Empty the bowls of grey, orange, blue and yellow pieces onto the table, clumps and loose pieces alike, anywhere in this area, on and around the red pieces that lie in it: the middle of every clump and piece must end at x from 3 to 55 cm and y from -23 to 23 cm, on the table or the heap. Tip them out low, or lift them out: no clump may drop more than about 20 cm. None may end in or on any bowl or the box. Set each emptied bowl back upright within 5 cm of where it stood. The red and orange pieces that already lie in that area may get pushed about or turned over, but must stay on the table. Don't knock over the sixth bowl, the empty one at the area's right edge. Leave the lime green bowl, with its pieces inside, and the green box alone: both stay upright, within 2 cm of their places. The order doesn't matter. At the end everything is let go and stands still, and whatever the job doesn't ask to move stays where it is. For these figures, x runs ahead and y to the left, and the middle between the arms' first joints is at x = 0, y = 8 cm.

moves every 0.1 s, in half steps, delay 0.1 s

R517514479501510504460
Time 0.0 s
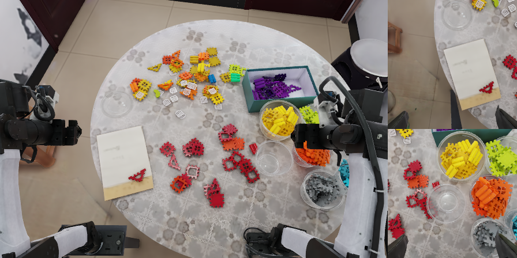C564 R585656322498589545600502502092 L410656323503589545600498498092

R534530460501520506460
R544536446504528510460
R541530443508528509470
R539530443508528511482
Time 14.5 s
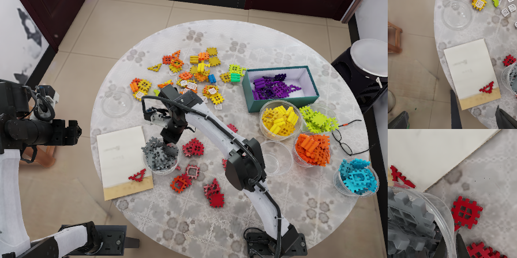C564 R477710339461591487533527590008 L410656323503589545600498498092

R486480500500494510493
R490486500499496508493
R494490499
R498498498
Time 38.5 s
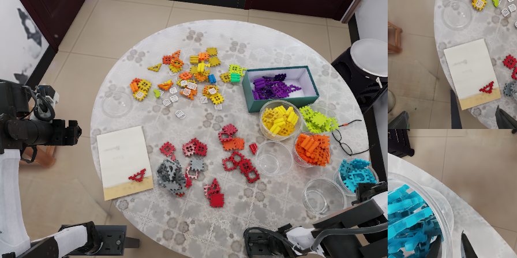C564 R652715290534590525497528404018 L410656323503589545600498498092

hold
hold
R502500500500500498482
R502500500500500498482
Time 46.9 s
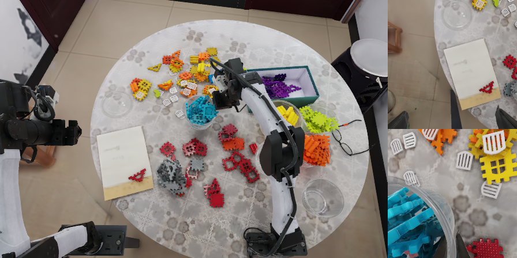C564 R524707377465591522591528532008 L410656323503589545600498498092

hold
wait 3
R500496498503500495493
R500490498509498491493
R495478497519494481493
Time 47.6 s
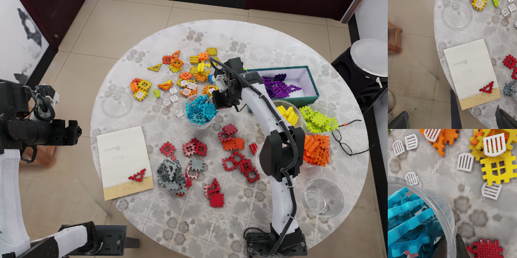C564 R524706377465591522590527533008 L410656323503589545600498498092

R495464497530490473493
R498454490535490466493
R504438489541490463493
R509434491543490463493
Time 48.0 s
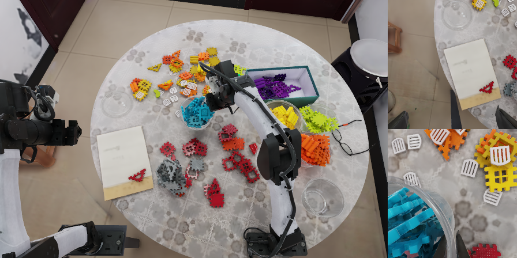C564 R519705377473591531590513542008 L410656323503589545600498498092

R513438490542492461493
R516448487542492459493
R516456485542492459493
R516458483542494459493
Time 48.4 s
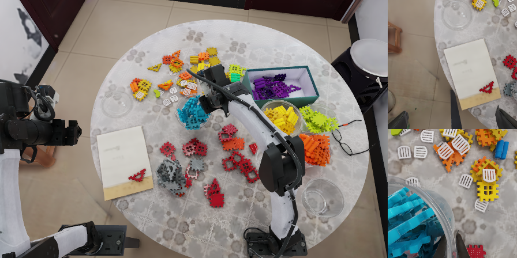C564 R516699376481587546587493549008 L410656323503589545600498498092

R518458483542494459493
R519460483542496457493
R521460482542496457493
R521464482544496456493
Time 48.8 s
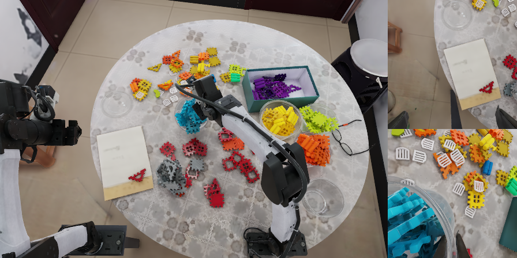C564 R513696373491577563578466552008 L410656323503589545600498498092

R521466480544496456493
R522472476542498457493
R524474476542498457493
R526478475541500455493
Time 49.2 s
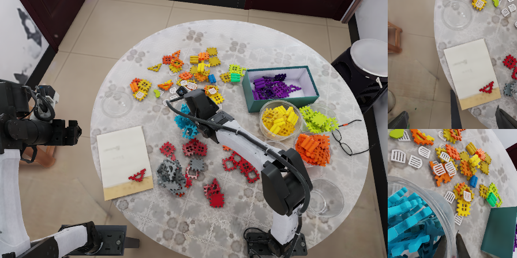C564 R509695372497562578567443548008 L410656323503589545600498498092

R528480473541500455493
R528482471539500455493
R527482469539500453493
R527476469539500453493
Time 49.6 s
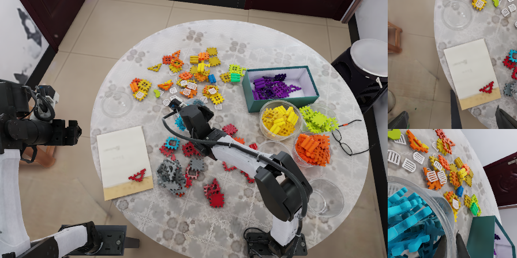C564 R506695369499543590553424537008 L410656323503589545600498498092

R527472469537502453493
R529478469535502452493
R527484469535502452493
R527502469532502450493
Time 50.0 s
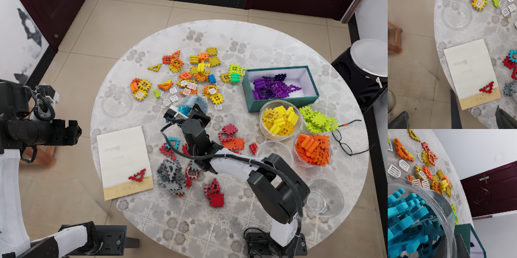C564 R504690367498523597541411522008 L410656323503589545600498498092

R523522470528502447493
R520542470523502442493
R518546473523502442493
R517528481524500446493
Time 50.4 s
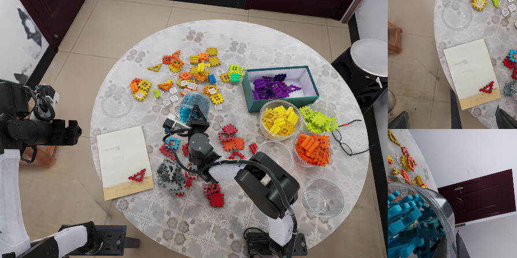C564 R504686363496496600524403497008 L410656323503589545600498498092

R515516490524498446493
R516484510517498457493
R520462525508498464493
R530448536505502479493
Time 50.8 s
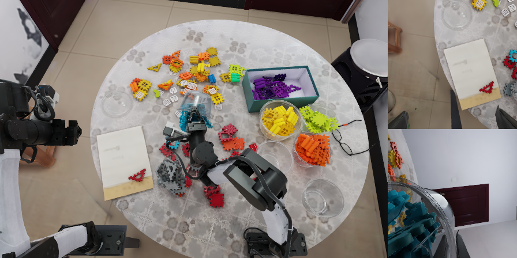C564 R503686362490485598502401485008 L410656323503589545600498498092

R530418534507502495493
R521408519513502506493
R517422507514502510493
R518450501509504509493
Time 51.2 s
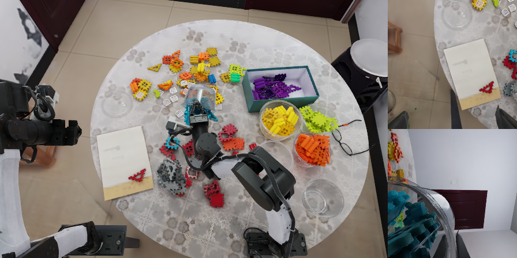C564 R505683367488487599493401486008 L410656323503589545600498498092

R520464501507506505493
R522464500507506507493
R522464500507506507493
R520466501505506507493
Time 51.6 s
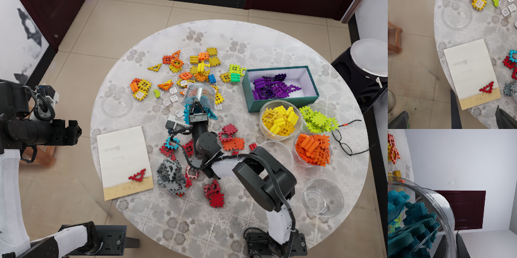C564 R505681367488485598494401485008 L410656323503589545600498498092

R516474499505504505493
R512488498
R506502499
R504506499
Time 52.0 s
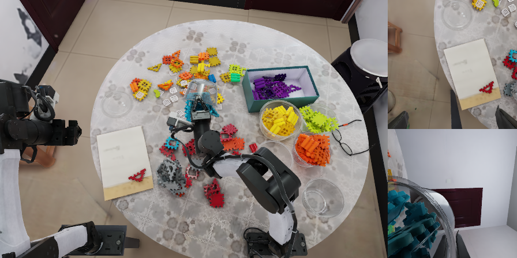C564 R507676367489482598497402481008 L410656323503589545600498498092

R504506499
R502506500
R502506500
R502506500
R502506500
R502506500
R502506498
R500506498
R500506498
R500504498
hold
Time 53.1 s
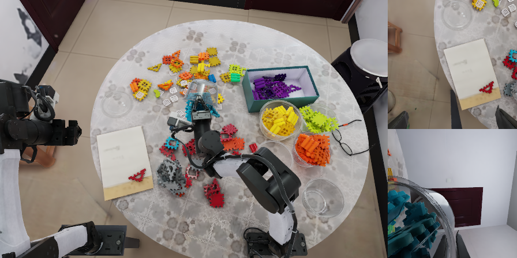C564 R507676367490482598497402482008 L410656323503589545600498498092

hold
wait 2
R493498493507488491493
R487496484513478480493
R480494479518468471493
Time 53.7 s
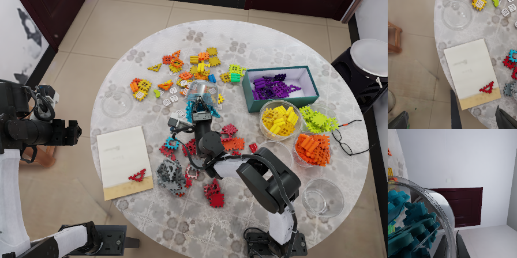C564 R508677367488481598496402481008 L410656323503589545600498498092

R472492476521462464493
R471488482516468473493
R469486481516468473493
R470484478518468475493
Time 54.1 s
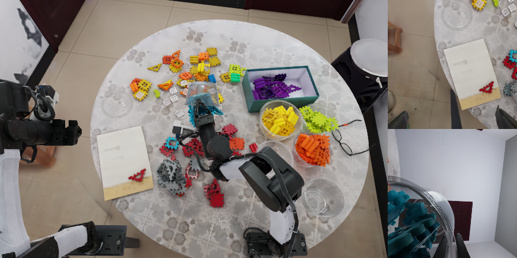C564 R506677364473478594486405473008 L410656323503589545600498498092

R474486478518470475493
R474488480518470475493
R474488478518470475493
R474486476518468475493
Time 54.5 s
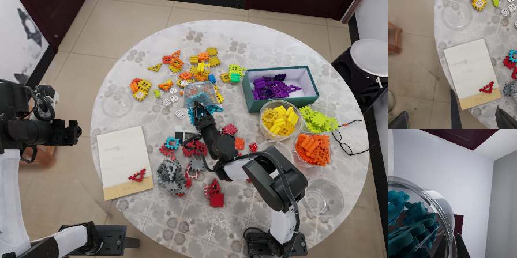C564 R504676362459475588480409465008 L410656323503589545600498498092

R478488479515476481493
R481490485512482488493
R484494488507488493493
R491496493505492495493
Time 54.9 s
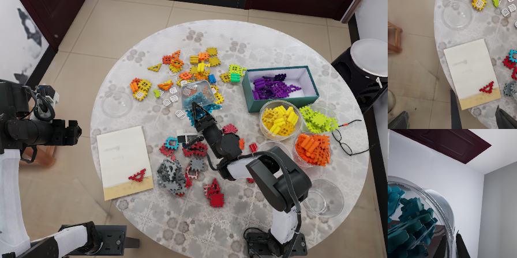C564 R502675360448474582477412458008 L410656323503589545600498498092

R493496495503496495493
R495496497
R498496498
hold
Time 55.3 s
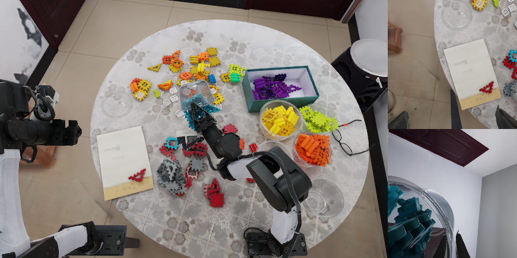C564 R502675359446474580477413456008 L410656323503589545600498498092

hold
hold
hold
R502492502484504503493
R504484501468506503493
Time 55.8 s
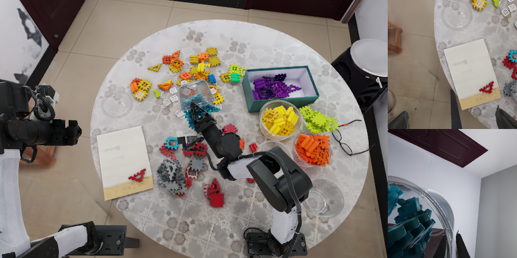C564 R501675359445474580476414455008 L410656323503589545600498498092

R508468499461510510493
R510456498462514516493
R507462503459516521493
R501460508459518525493
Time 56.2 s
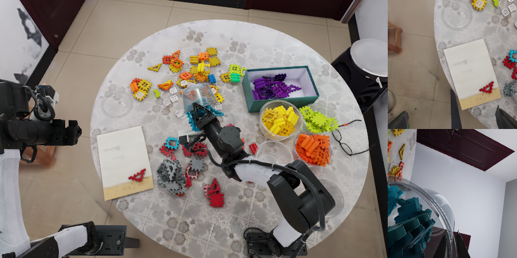C564 R504676359449499586470407481008 L410656323503589545600498498092

R502450514462520528493
R501446516464522530493
R501450518464522530493
R501456518463522532493
